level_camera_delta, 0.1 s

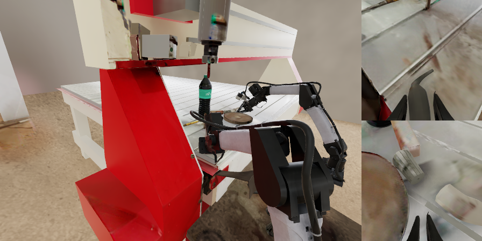R 416 391 1166, -76 64 13, 16 -1 99, 7. L 121 387 659, 0 59 81, 100 0 0, 33. Camera 605, 0 37 93, 100 0 0

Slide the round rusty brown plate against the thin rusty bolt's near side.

R498501493499499499499 L500500500500500500495
